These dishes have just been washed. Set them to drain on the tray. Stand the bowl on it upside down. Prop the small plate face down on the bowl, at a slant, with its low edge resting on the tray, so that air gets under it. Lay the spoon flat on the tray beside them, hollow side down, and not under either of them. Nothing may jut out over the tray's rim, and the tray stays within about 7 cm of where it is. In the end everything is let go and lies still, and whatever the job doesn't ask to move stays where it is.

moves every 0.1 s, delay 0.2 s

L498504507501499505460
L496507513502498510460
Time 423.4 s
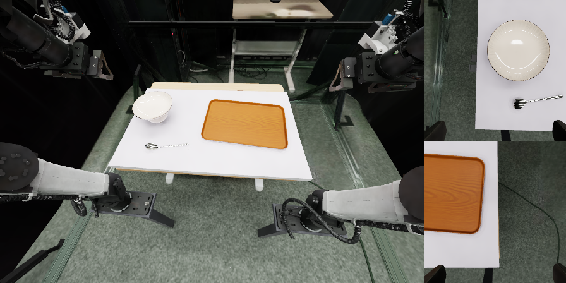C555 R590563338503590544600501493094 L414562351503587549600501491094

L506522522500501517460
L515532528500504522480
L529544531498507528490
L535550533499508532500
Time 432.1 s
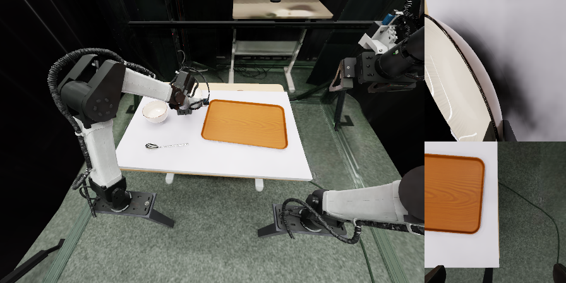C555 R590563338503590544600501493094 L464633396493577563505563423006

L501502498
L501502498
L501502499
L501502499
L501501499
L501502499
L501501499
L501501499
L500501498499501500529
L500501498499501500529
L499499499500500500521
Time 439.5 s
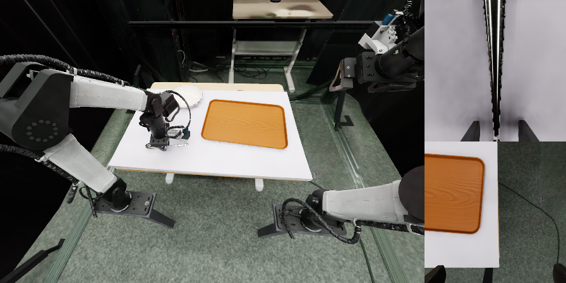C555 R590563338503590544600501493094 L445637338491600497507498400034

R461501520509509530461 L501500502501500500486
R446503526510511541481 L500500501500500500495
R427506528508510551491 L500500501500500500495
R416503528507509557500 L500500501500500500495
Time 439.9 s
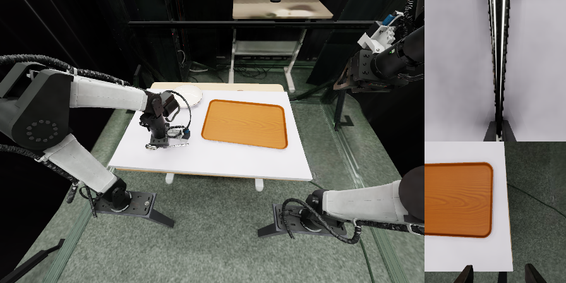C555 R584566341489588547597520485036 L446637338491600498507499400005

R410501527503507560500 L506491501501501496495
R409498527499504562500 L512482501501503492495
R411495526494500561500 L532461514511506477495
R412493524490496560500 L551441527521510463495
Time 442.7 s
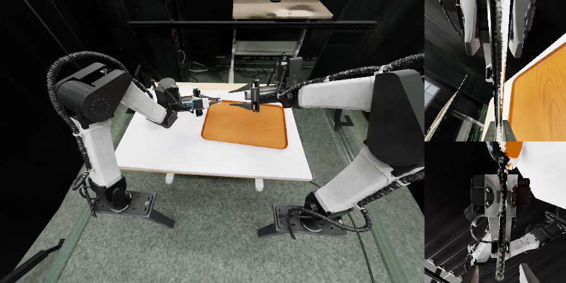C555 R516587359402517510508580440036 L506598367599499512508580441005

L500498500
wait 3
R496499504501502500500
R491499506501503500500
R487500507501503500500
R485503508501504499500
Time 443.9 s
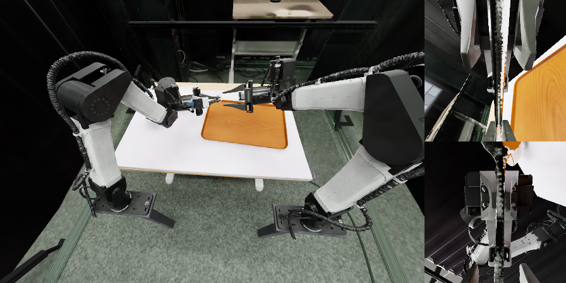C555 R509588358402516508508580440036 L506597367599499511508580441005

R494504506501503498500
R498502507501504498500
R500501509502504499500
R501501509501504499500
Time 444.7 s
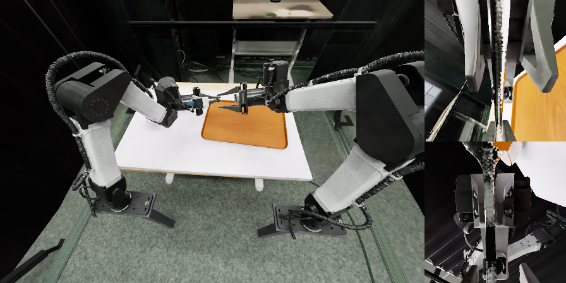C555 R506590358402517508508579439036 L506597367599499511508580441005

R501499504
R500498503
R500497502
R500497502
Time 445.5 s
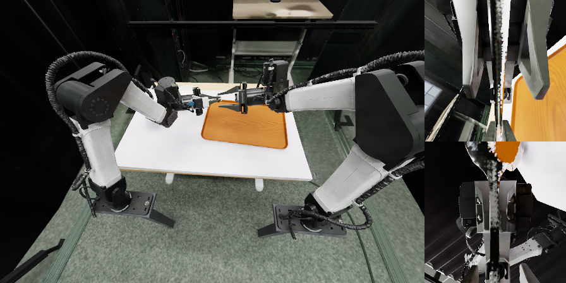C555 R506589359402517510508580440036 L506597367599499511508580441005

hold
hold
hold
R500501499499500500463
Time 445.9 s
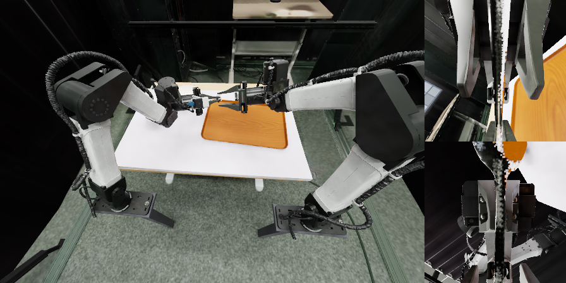C555 R506589360402517510508580441036 L506597367599499511508580441005

R500500499499500500463
R500500499499500500486
R500500499499500500493
R500501499499500500493
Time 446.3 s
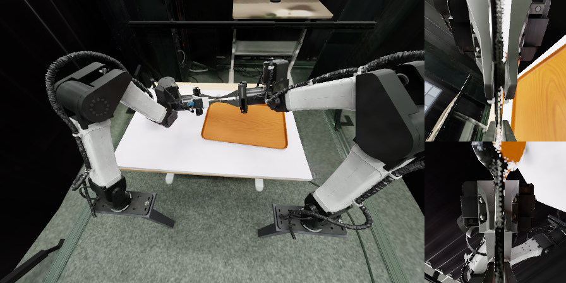C555 R506589360402517510508580441008 L506597367599499511507581441005

R501501500499500500493
R501500499
R500501499
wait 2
R500499500 L500501500499500500537
R500498500500500501493 L500502500498500500537
R500497500 L491505498498501501525
R500497500 L482507495498502501500
R506516500504503491493 L465520500492495506500
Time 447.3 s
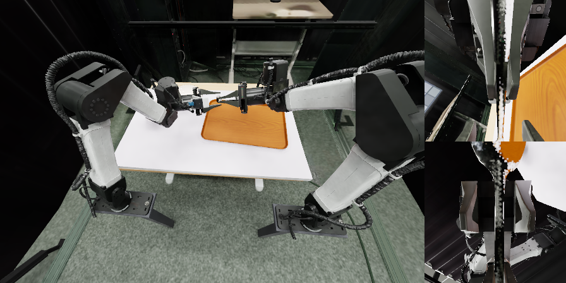C555 R506590359402518510508580440008 L506597366599499511507581441041

R513535499507506481493 L451532505486488511500
R530552494512506464493 L432547508476476521500
R545559489516504452493 L422559507468466529500
R562549489519497444493 L415563500462461534500
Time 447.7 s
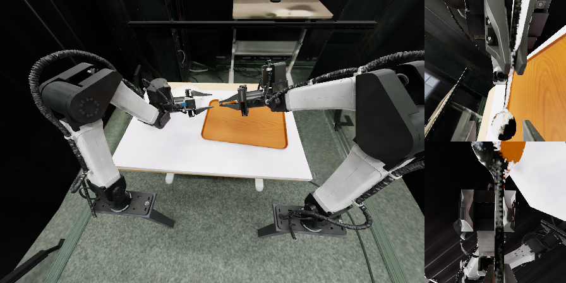C555 R509598359406531514517578440008 L494601367598508520508575435041

R575536494521492440493 L411566494458458537500
R583526502521487438493 L411565485454460538500
R586523504518484437493 L411563476451461538500
R583522507515482439493 L415551471450466538500
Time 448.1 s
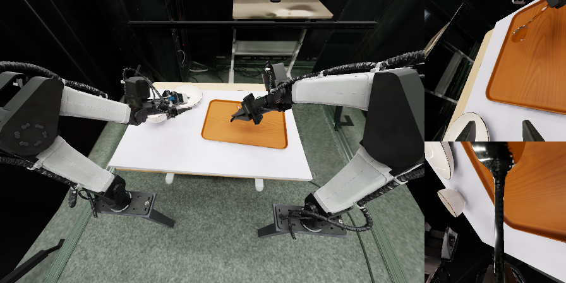C555 R525610359434572521558567453008 L469608369576543549520557420041

R581523512513481440493 L419534470452469538500
R571528513510483447493 L427520472454475536500
R562533514507485452493 L434514470454480534500
R546532510505489464493 L447516476458484527500
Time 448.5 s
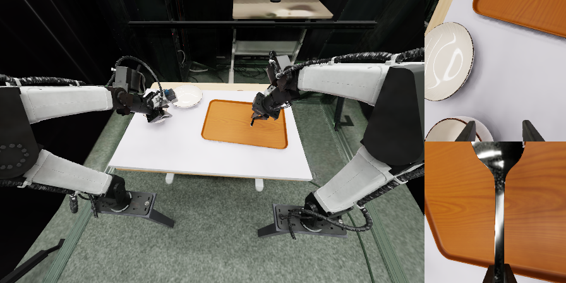C555 R544615362476593527591531474008 L448612367539580545532534412041

R534531507503492473493 L458518479463488522500
R519529504502495484493 L473516486474492514500
R510527503502498492493 L484512497484495508500
R506525502501499495493 L490511497489497504500
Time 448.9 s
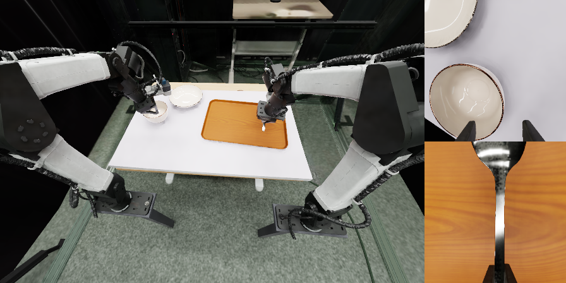C555 R553624363499596527598505483008 L437610368516595525538518409041

R504523500501500497493 L491513495491497503500
R505520499500500496493 L492514492491497502500
R506518496499500496493 L492514492491497502500
R505513497500500496493 L492514493492497502500
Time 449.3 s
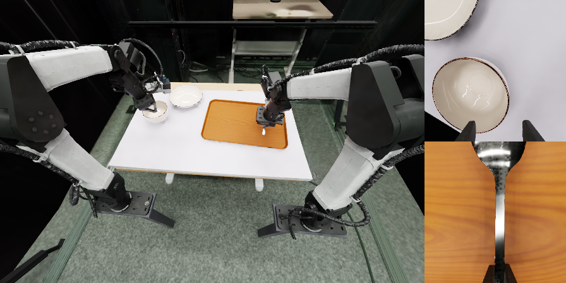C555 R553630362500597525599504483008 L436610369515596523538517409041

R505510498500500497493 L492514493492498502500
R505508498501500497493 L494512495493498502500
R505507499501500497493 L496507496496499501500
R505507499501500497493 L499502498
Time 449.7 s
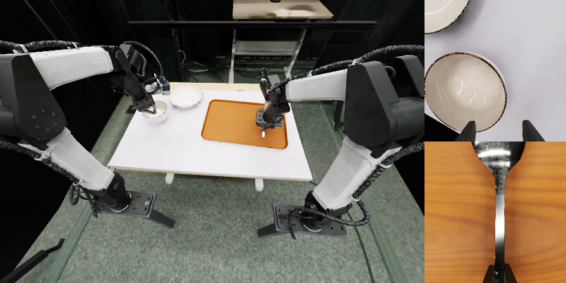C555 R553632362501597524599504483008 L435613368513597518539512409041

R505506499501500497493
R504505499501500497493
R503503500
R502502501
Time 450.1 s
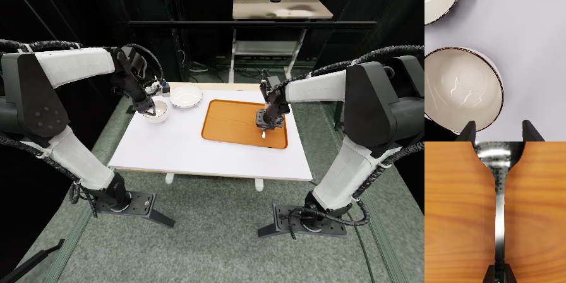C555 R554633361502597525599502483008 L434613367512598517540510409041

hold
hold
hold
hold
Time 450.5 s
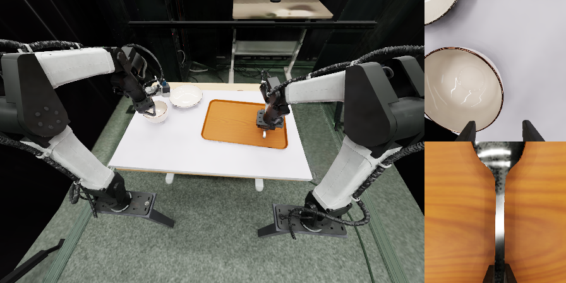C555 R555633362503597526599501483008 L434613367512598517540510409041

R499501498499500500519 L502504505502500500500
R499502497498500500519 L504509510504499500500
R501497492496500499515 L505516510504499500500
R502492486493500499500 L507523508
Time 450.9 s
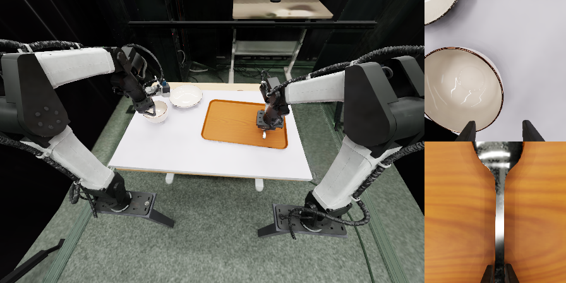C555 R555633362503597526599501483025 L434613367512598517540511409041

R502481484493500499500 L506527505
R502469484493500499500 L507528505500501500500
R499455490498500500500 L507526505
R497444495 L506525505
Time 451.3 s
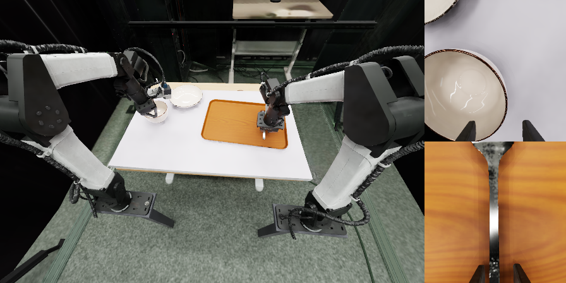C555 R556634358505598519599498483025 L435618368512598518542512410041

R496446500505500502500 L506523501499502500500
R495454505507500502500 L505522498498502500500
R498469502505500501500 L505517498
R498478500 L505514498
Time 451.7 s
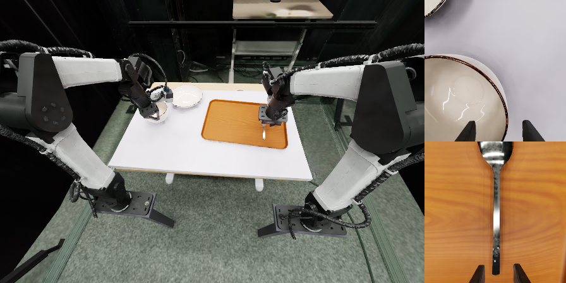C555 R555622360504597523599500484025 L435623369512598517541511410041

R499480499 L505511499
R499480500 L505511499
R499480500 L505511499
R499480500 L505511499
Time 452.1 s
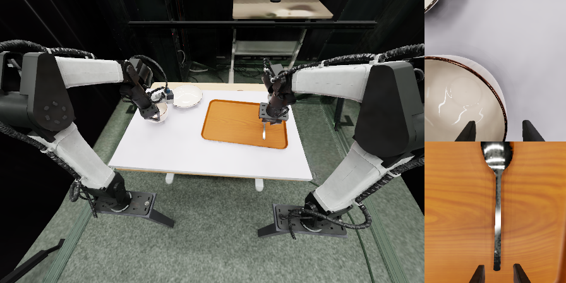C555 R554621360504597523599500484025 L435623369512598517541511410041

R499482501 L504510499
R499488500 L502505499
R500496499
R500501498
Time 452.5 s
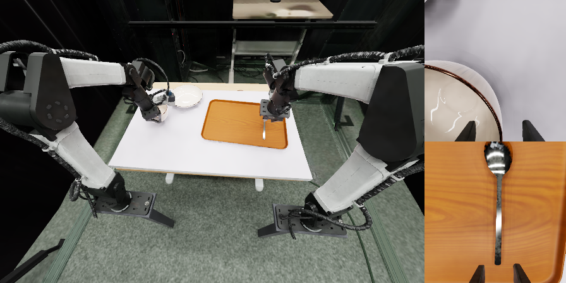C555 R554616360503596526599501484025 L436626368512598516540510409041

R500502499
hold
hold
hold
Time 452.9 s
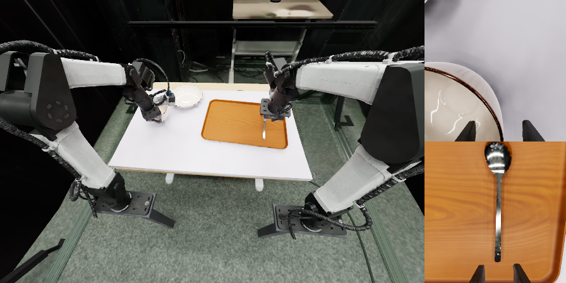C555 R554616359504597526599500485025 L436626369512598516540510409041

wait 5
R488497501501492506540 L500500500500500500460
R477492503504483512540 L500500500500500500460
R461476503509469521540 L500499500500500500481
R448459503515459528529 L500500499500500500492
R440442502520452533519 L500500499500500500492
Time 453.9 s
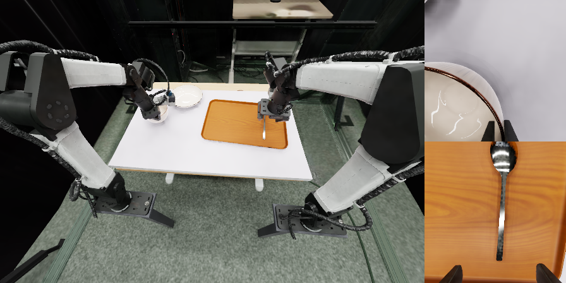C555 R551614359496596526600506494074 L436626369512598516540510409008

R437434500522448535505 L500500499500500500493
R437429502524447536500 L503486508505500499492
R436422506527448537500 L505472518511501498493
R439426507527452536500 L517454530526505496492
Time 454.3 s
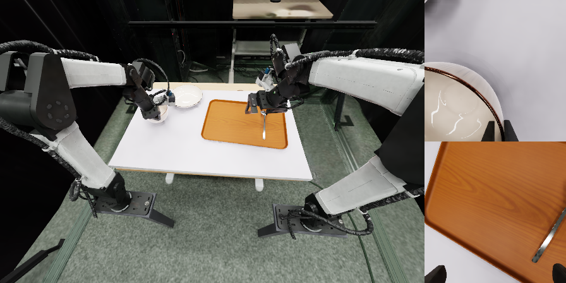C555 R536598358457585530587531537093 L436626369512598516540510409008

R444436506525456533500 L530436542541508494492
R453457507519464527500 L547422542558513491492
R461471508515470523500 L558417538568516490493
R472482508511480517500 L564420526570519491493
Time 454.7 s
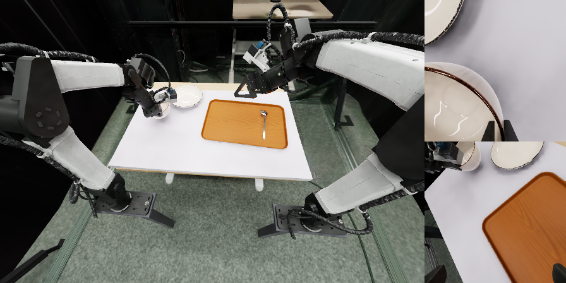C555 R522579359425563523555539573093 L443618372517591537535529411008

R480487509508487512500 L567416521571519491493
R486489506507491509500 L568413514570520490493
R488490505506492508500 L568409507569521488493
R490491504505493508500 L567411500566524487493
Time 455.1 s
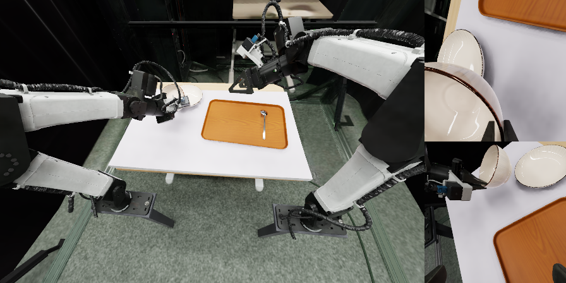C555 R518577361419556517544540580093 L464612368538564567515567427008

R491492504505493507500 L566414493564526486493
R491493504505493507500 L562427492558526486493
R491493505505494507500 L558442488551527487493
R492494503504495506500 L548453490542524488493
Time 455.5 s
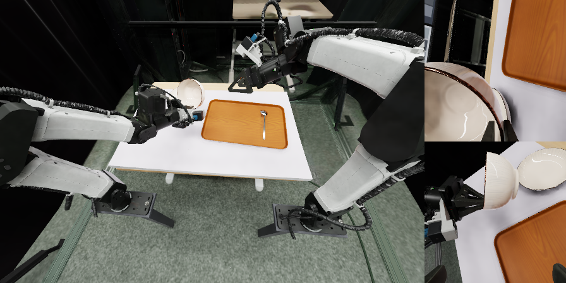C555 R517577361418555516542540581093 L483606364560533573503591458008

R495494501503496505500 L538456493534520488493
R497495500502497503500 L524461500525513489493
R498497500 L516470504517507491493
L511467506514504491493
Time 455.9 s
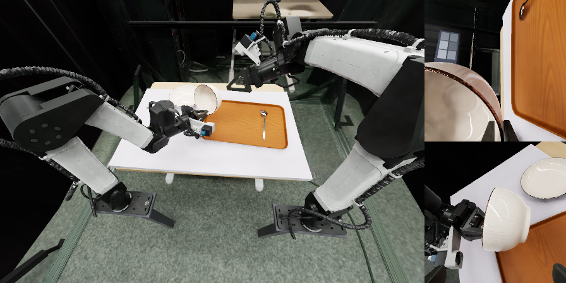C555 R515576362415550514537539585093 L494610361575520563496597474008

L509464508513502491493
L509459508514501490493
R501502500 L508459508514501490493
L508459508514501490493
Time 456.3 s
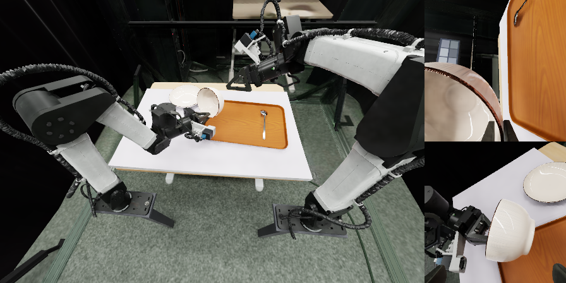C555 R515575362414549514536538585093 L495612360576521561494596474008

L508459508514501490493
L508461508513501490493
L506467505511501491493
L503477503508501494493
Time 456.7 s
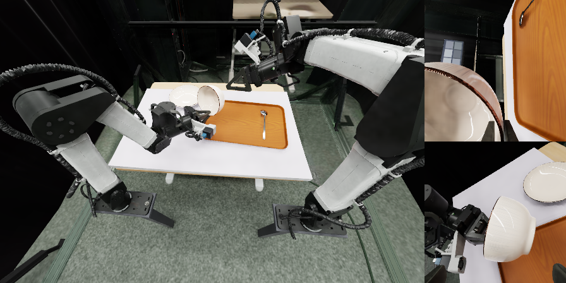C555 R515575362414549514536539585093 L496607362577515562497598479008

L501486501505500496493
L500492501503500498493
L499496501
hold
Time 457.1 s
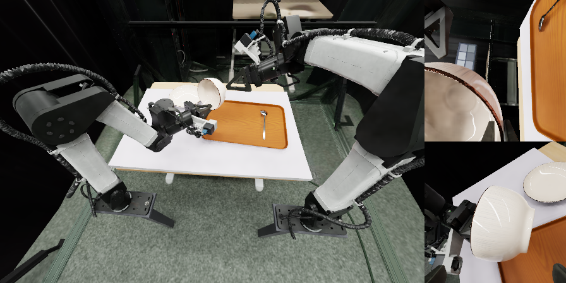C555 R515575362414549514536539585093 L497602362578507562502599486008

hold
hold
hold
hold
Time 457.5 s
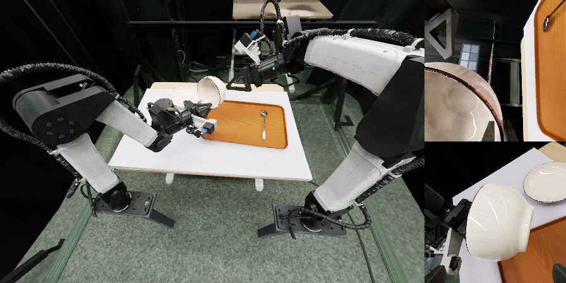C555 R515575362414549514536539585093 L497601362578506562503599487008

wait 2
R495502505500502501500
R489503509500504501500
R483506510501504501500
R479510508500503501500
R481514506
R483517505
R487517503499502500500
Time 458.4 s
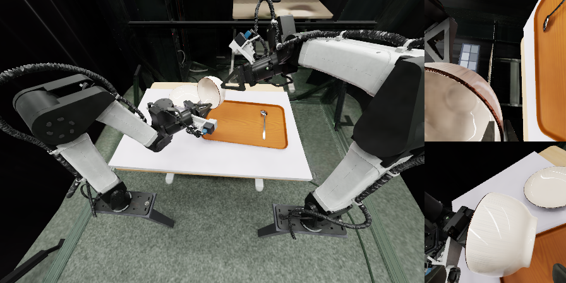C555 R509576363414548515536538585093 L497601362578506562503599487008

R488516501499501499500
R492512501
R496509502
R499507502
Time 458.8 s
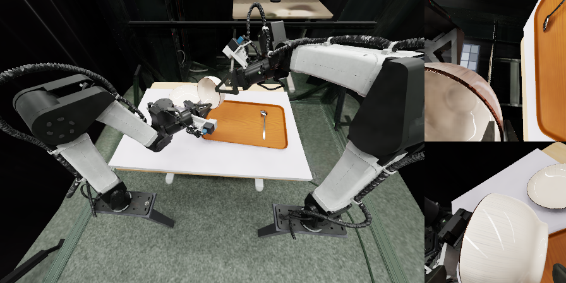C555 R506579363414549514536539585093 L497601362578506562503599487008

R499507502
R499507502
R499507502
R499505501
R499503501
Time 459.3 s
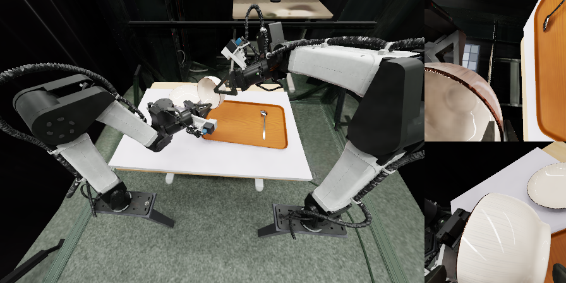C555 R505580363414549514536539584093 L497601362578506562503599487008

hold
hold
hold
R500500499499499500460
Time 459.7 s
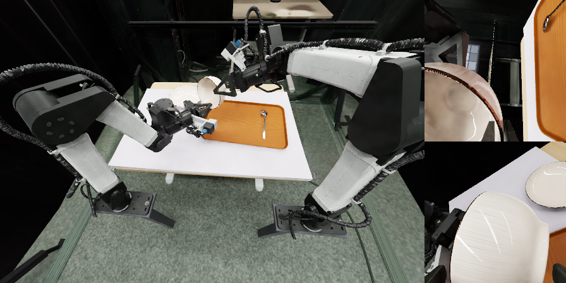C555 R505581364414549515537539584093 L497601362578506562502599487008

R500500499499499500460
R500500499499499500460
R500500499499499501460
R500500499499499501460
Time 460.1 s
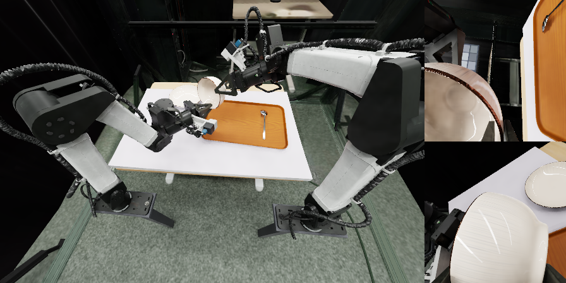C555 R505581364414549515537539584074 L497602362578507562502599486008

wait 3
R500498498
R500498498
R500498498
R500498498
R500498498
R500498498
R500498498
R499498498
R499498498
R499498498
R498489499503498503490 L499512499496500503528
R496480500507497505490 L498526497492500506528
R496480501507497504490 L492528491490500506520
R497482504508499503490 L485529486490500506500
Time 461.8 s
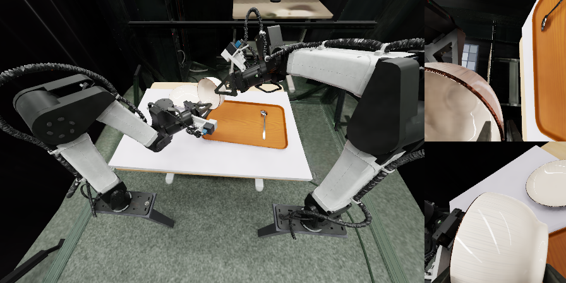C555 R505581363413548513535542584074 L497602362578507562502599486034

R506489512516502496490 L471542484483496510500
R514496520523504489490 L459549485477492513500
R528501530535507479490 L441558503468480517500
R541506537544511470490 L429570519459470521500
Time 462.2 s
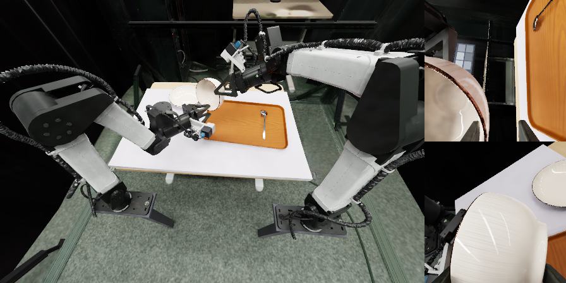C555 R505581362413548512534539586074 L492605359577512563499598482034

R551507539550513462490 L426563534456461521500
R557501540555514458490 L427551542458456520500
R550489540558513457490 L441530544466457516500
R543480540560512457490 L451521540471459513500
